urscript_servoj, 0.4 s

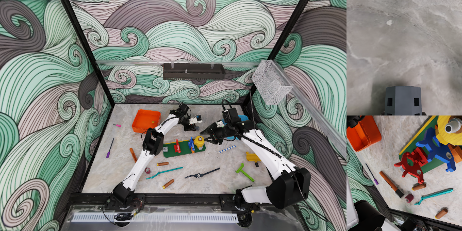R joints 17 80 71 -52 -36 61, 284 -117 219, 22 67 -70, -48 -56 -68, 44. L joints -31 163 150 -48 38 49, 479 -108 19, 1 -72 -69, -100 0 -1, 29. Camera -135 54 887, 65 0 -76, 1 -100 1
servoj([0.2940, 1.3944, 1.2314, -0.9013, -0.6271, 1.0609]) # right
rq_move(137) # right
servoj([-0.5332, 2.8527, 2.6107, -0.8369, 0.6605, 0.8524]) # left
rq_move(178) # left

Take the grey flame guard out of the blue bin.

servoj([-0.5304, 2.8567, 2.6199, -0.8624, 0.6562, 0.8437]) # left
rq_move(255) # left
